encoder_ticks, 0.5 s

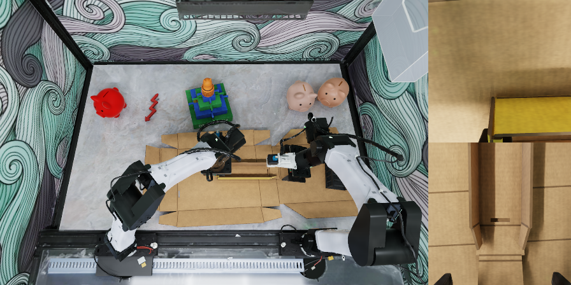R joints 3 89 54 -54 -21 -87, 251 -233 70, 0 36 -93, 100 -1 0, 78. L joints -49 120 87 -57 1 -50, 253 -2 33, 0 -2 -100, 0 -100 2, 8. Camera 39 10 893, 35 0 -94, 0 -100 0
2081,3064,2662,1430,1809,1054,78,1485,3410,3041,1402,2055,1482,8

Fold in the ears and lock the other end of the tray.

2109,3100,2615,1512,1809,1090,78,1485,3410,3041,1401,2055,1482,0
